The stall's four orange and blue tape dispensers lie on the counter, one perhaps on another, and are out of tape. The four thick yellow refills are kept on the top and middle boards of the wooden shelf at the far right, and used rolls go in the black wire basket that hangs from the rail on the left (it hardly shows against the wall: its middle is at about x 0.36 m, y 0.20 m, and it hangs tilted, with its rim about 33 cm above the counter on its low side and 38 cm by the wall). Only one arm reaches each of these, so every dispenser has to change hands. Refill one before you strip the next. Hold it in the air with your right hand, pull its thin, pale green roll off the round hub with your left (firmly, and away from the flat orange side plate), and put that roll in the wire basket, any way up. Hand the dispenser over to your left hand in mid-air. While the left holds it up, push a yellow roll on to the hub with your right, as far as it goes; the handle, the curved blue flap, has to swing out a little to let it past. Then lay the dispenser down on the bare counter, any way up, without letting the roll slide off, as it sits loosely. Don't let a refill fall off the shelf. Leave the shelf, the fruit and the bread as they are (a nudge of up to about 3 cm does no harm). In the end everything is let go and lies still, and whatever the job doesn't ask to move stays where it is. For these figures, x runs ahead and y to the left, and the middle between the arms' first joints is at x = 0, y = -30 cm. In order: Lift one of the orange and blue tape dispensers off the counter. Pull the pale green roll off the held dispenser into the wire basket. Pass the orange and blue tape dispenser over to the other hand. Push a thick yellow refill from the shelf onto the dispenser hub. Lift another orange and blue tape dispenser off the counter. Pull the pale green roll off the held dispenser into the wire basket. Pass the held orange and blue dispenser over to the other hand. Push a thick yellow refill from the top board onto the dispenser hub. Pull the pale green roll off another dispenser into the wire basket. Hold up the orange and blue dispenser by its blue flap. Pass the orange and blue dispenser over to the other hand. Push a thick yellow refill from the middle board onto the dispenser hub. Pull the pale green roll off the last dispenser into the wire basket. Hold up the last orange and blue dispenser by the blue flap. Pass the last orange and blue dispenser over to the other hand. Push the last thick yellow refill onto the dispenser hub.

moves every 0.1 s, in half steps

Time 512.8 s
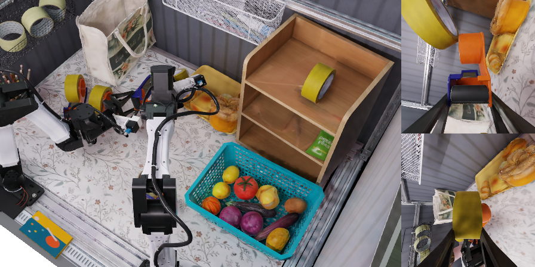C555 R478749473503553585539577450042 L448780480575500566517597481061

R448478572514488529490
R458474564514490525490
R466470556515492520490
R471472547516492518490
R478472541515494512490
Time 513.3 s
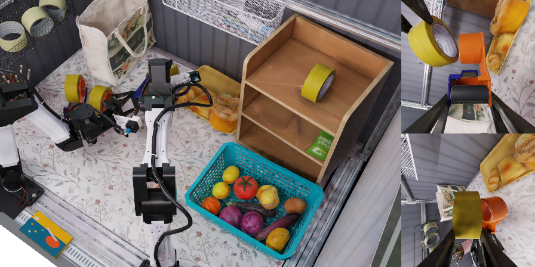C555 R472751480494553584530582451042 L448780480575500566517597481061

R483476537516494510490
R487476538517496507490
R491480537517496507490
R492486539517496507490
R494492538517496507490
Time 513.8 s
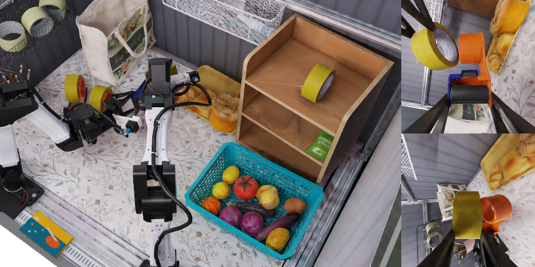C555 R471751482492552585527583451042 L448780480575500566517597481061

R495492535515496506490
R496492533514496504490
R497490530514498504490
R499488528513498502490
R501486527513498502490
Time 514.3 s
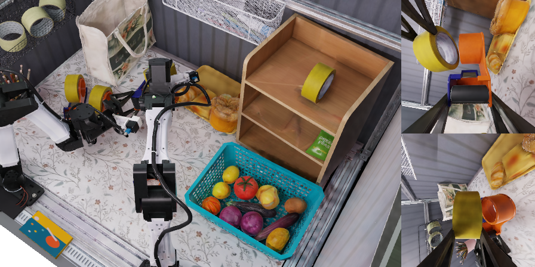C555 R470752483490551585526584452042 L448780480575500566517597481061

R501488527513498502490
R499488523513498500490
R497486518511498501490
R499486511508498499490
R500488506
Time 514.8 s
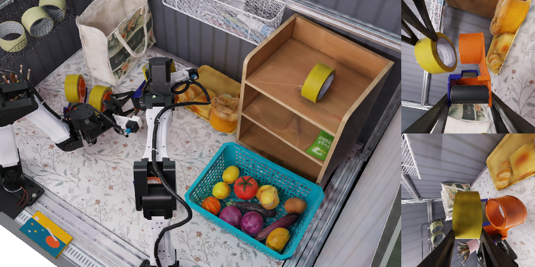C555 R469751486489547587526586457042 L448780480575500566517597481061

R501494502
hold
hold
hold
R502508499
R503518497500498500490
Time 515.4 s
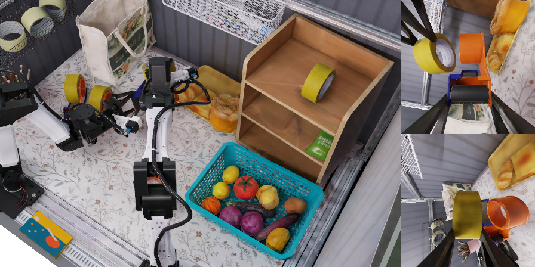C555 R469751486488546588526587458042 L448780480575500566517597481061

R505526496
R506532494500496500490
R510524492
R510516492
R506502494506500500490
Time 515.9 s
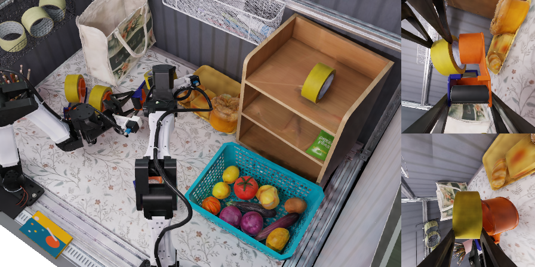C555 R470759486487549586527586456042 L448780480575500566517597481061

R506496492506500500490
R506488492508500499490
R506490492506500500490
R506490485
R506492481
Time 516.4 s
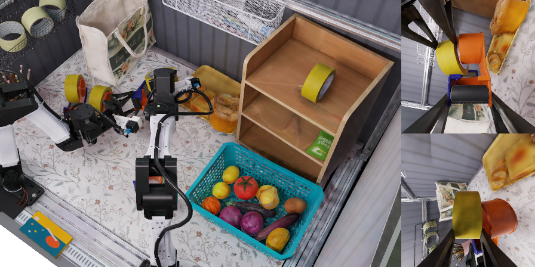C555 R470762486487547587527587458042 L448780480575500566517597481061

R507492477
R507490470
R508488472 L499494503
R506486475 L499494503
R503486478 L497494503
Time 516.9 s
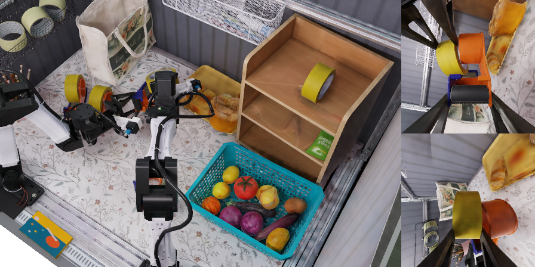C555 R471762485487546588527587459042 L448781480576501565516597481061

R504486480 L497494503
R504486480 L497494503
R504486480 L497494503
R504488482 L497494503
R502492487 L499496503
R501496491
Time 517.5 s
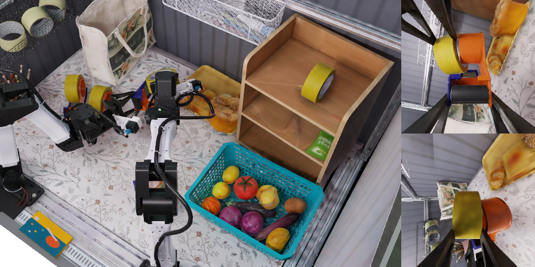C555 R471761483487546588527587459042 L448780480576499565517597481061

hold
hold
hold
R499500492502502499490
R498498482503504497490
R503498482504506499490
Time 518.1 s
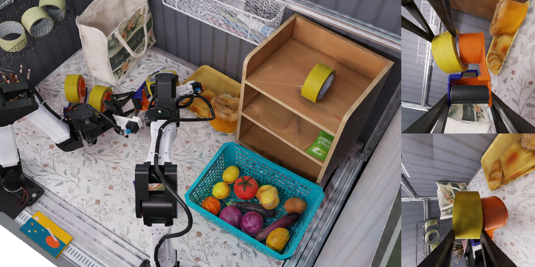C555 R472761481487546588527587458042 L448780480576500565517597481061

R507496489504506499490
R509494501511504501490
R506490504518502503490 L499498503
R505494503520500504490 L499498503
R507494502520498504490 L499496503
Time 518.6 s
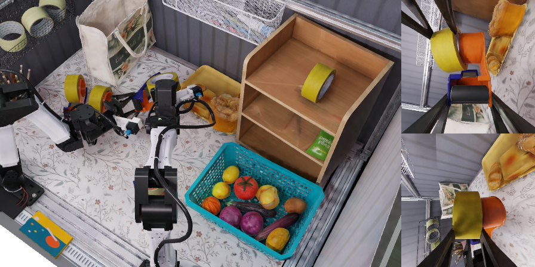C555 R472762479488542590527589462042 L448780479576500565516597481061

R507494502523498505490 L499496503
R501488504525496506490 L499496503
R499482503527496506490 L499496503
R499482503527496506490 L499496503
R497482503527494506490 L499496503
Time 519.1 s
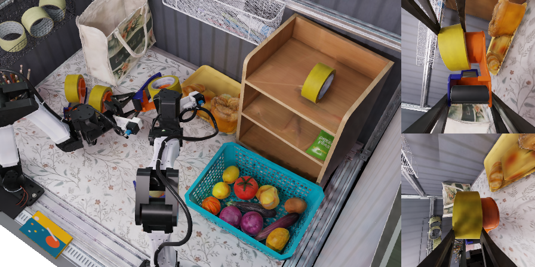C555 R473765477486534593525592471042 L448781479576500565516597481061

R497480503528494508490 L499496503
R497480505525494506490 L499496503
R496478506523496507490 L501496502
R496482508521496506490 L500496500
R496486508519496506490
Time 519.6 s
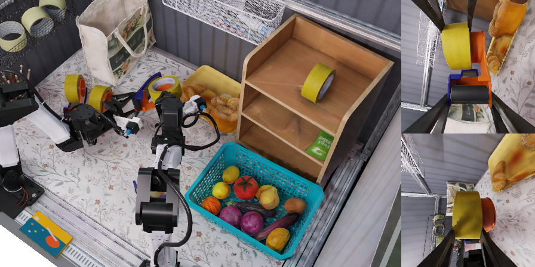C555 R474766476483526595524595479042 L448780479576500565517597481061

R496492508516496505490
R497498509514496504490
R497506509509498503490
R499514509507498502490
R499522511505498503490
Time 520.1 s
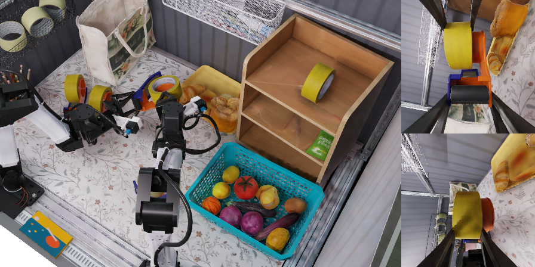C555 R474766476483521596523596483042 L448780479576499565517597481061

R501528510
R501532510
R501536510
R501540510
R502538512
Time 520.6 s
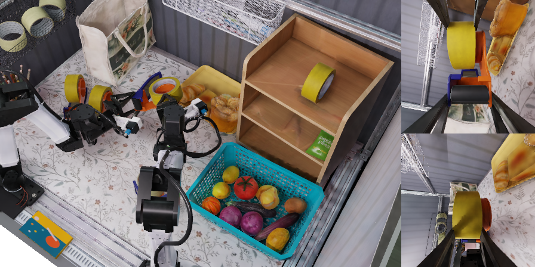C555 R474767475482520596523596485042 L448780479576499565517597481061

R499536511
R497534509496500499490
R497530509
R497530509
R497530509
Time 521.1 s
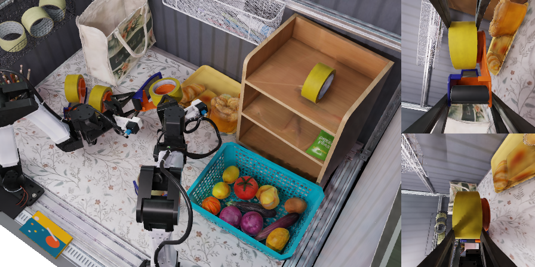C555 R474769475482520596523596485042 L448780479576500565517597481061

R497530509
R499526509
R498514507
R499502504 L503496495
L503494497
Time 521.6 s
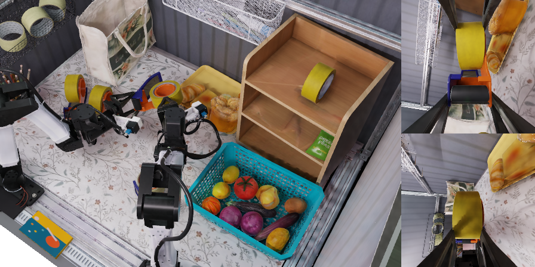C555 R474772476482522596523596483042 L448781480575501566516597481061

L503494495
L503494495
L503494495
L503494495
L503494495
R503500501500502500519 L503494497
R503500501500502500519 L503494497
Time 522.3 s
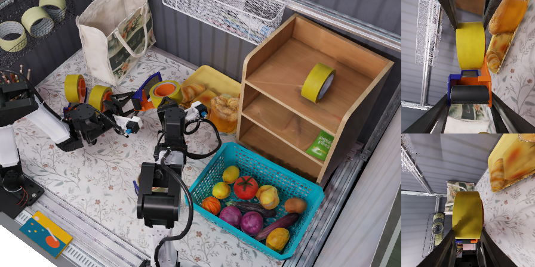C555 R474772476482521596523596483051 L448781480575501566516597481061

R503500501500502500517 L503494497
L501494497
R497506499 L500494500
R497506499 L500494500
R497506499 L500494500
R497506499 L500494500
R504502480 L500494500
R510498461 L500496500
R516480440503498501500 L500496500
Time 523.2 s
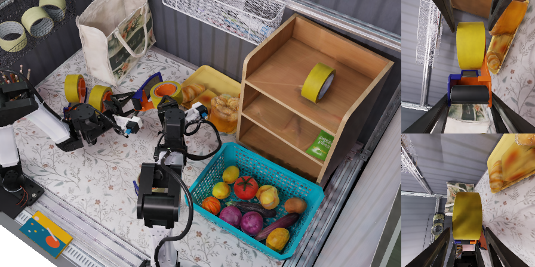C555 R475773475483521596523596483059 L448780480575500566516597481061

R519454422508494499500
R521436430513492500500
R519424437518488498512
R514428441520482496512
R510440442518480496507
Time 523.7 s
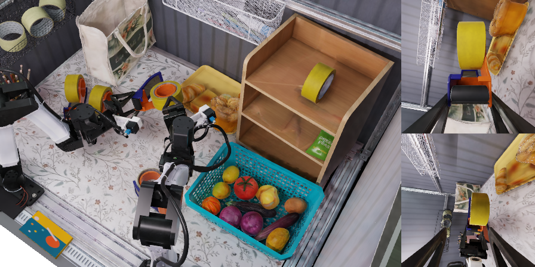C555 R481761464480512597524597493071 L448780480576500565517597481061

R509430444523478492500 L498506501492498494490
R507420445526478489500 L496510501484496490490
R504422448528478489500 L496512501479496488490
R503416446531478486500 L493520504470494485490
R503412446534478482500 L494526502462494481490
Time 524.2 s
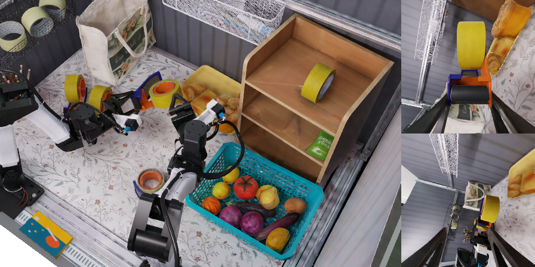C555 R485747457472499596528595509071 L448780480575500567524593473061

R501426451530480482500 L494528500465494484490
R501420451533482479500 L494534500459494484490
R502412449535482474500 L493538498455494483490
R498426456530486477500 L494536500463494489490
R499424458532488477500 L493536498460492488490
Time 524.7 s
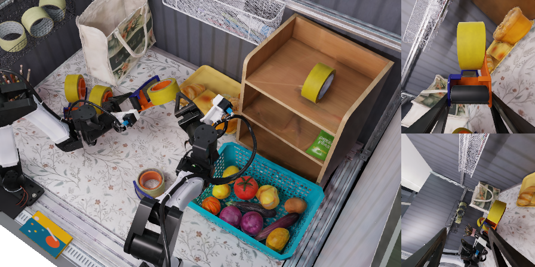C555 R488736451464488592536589526071 L447783480573504568537582456061

R495424460532488477500 L493540498457490485490
R498436467525492481500 L491542499451488480490
R496448474518494486500 L491542499449488479490
R491464480512496492500 L490542501448486477490
R492472482508498493500 L490542501448484477490
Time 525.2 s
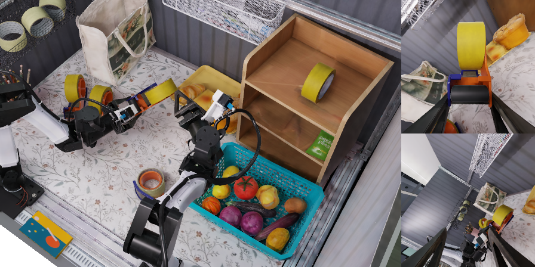C555 R488730448459482589541584536071 L447788479570512570550562439061

R494476483507498496500 L490544501448482477490
R495476485507498496500 L490544501448482477490
R498480486505500496500 L490546501449480475490
R499488492 L490548501451480474490
R501496497 L492554501454478475490
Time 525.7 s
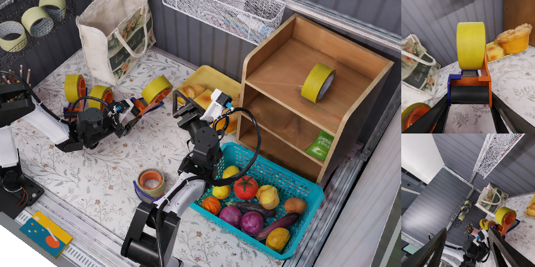C555 R487726446458480588543581539071 L446792478567519572565531431061

L492564501455478477490
R503504503 L492578503461480483490
R503504503 L491590503465484489490
R501504504 L490578501475488496490
R501506504 L492562501484490497490
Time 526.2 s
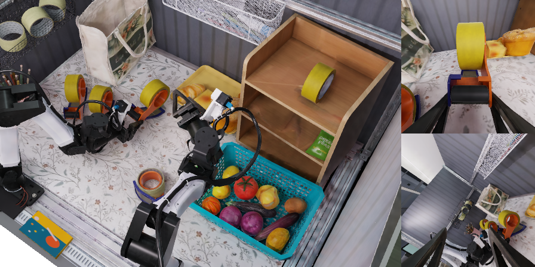C555 R487726446458479588543581540071 L446801478564525573574507433061

R501506504 L492548501488492496490
R501506504 L492546501491492499490
R501506504 L490550501492492503490
R501506504 L490544501496494506490
R501506502 L487546500496494506490
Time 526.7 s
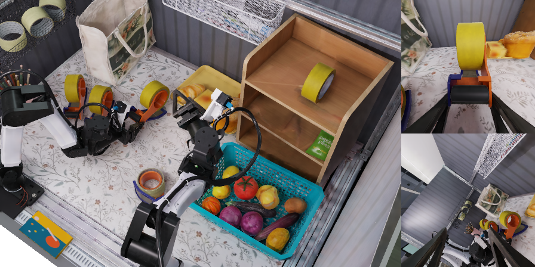C555 R487726446458480588543581539071 L447804478564524573575499434061

R501504502 L487546500496494506490
R501504502 L487550500496494506490
R501504502 L487552498494494508490
L485546499496494512490
L485540499497496511490
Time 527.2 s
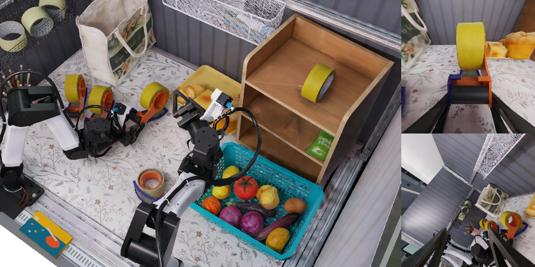C555 R487726446458480588543581539071 L447806478564523573576495435061

L485536499498496513490
L485536499498496513490
L485538499499496515490
L485540499499496515490
L485536499499496515490
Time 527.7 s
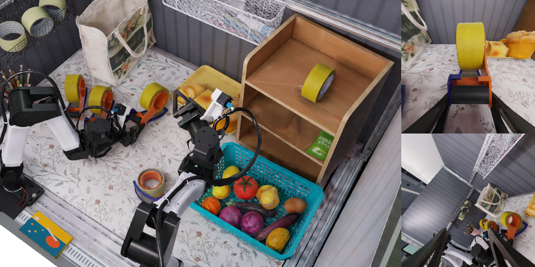C555 R487727446458480589543582539071 L447808478563524573576495436061

L487528500500496513490
L489518499501498508490
L491514499501498508490
L493512498500500506490
L496508499
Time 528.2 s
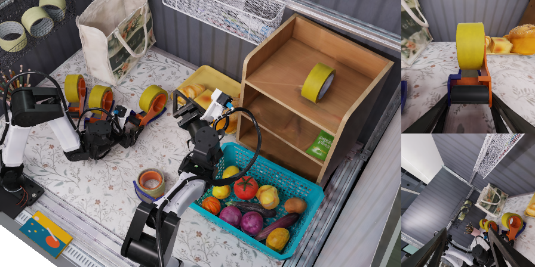C555 R487727446458480589543582539071 L446810478562526574577497437061

L496506499
L497504499
L498504501
hold
hold
hold
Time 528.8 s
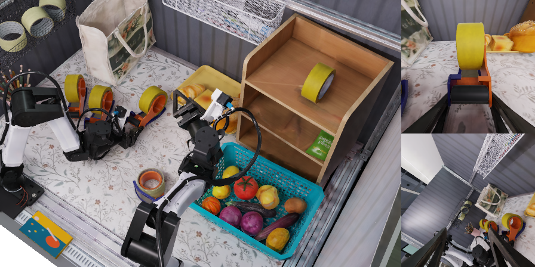C555 R487727446458480589543582539071 L445811478561527574577499437061

L500500500498500501521
L502500499498500501521
L502500499498500501519
L500504500
L500504500
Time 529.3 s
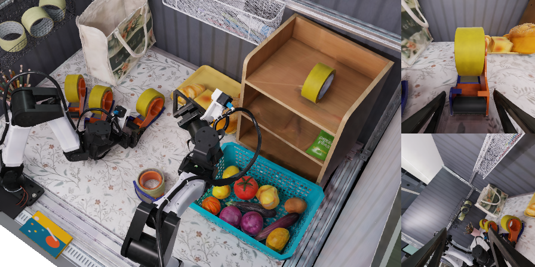C555 R487727446458480589543582539071 L446810478562526574577498437080

L499504498
L488496483
L475486468
L469458443496502508500
L469440426492502513500
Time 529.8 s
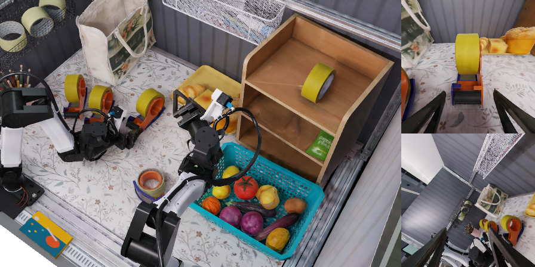C555 R487727446458480589543582539071 L444804472563526573576498435080

L488446420486504528511
L498476423480504542511
L497522446481502551506
L495544447480504559500
L491546442477506564500
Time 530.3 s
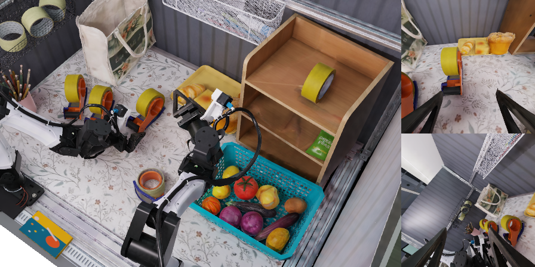C555 R487727446458480589543582539071 L448792459563540567573502431089

L504526429474510561500
L509512425471512558500
L504518423465512560500
L499534420460512564500
L495548415456510565500
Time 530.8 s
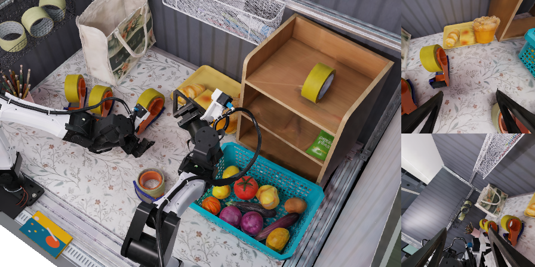C555 R487727446458480589543582539071 L457784447558560555567505426089

L492550412454508566500
L491542408451504562500
L491534410452502558500
L476538432461500549500
L469540437466498545500
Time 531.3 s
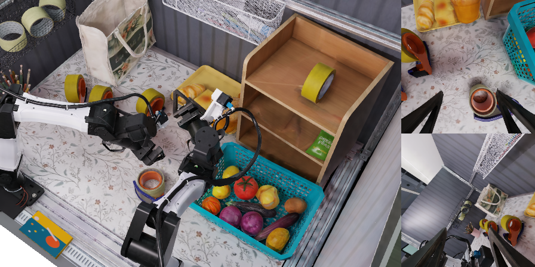C555 R487727446458480589543582539071 L465782432542584533562500422089

L468540441468496544500
L483532442471496539500
L482530447473496534500
L474542460479496532500
L473548469484496528500
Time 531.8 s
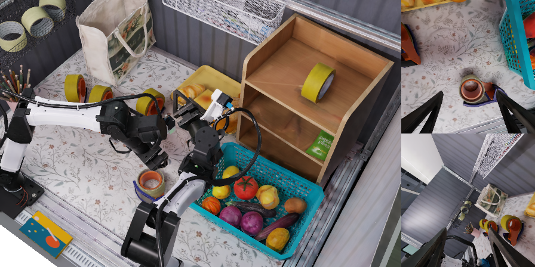C555 R487727446458480589543582539071 L468782424533592522564495423089

L475552477488496527500
L480550479489498525500
L485544480490498520500
L485542480490498520500
L486540482492498520500
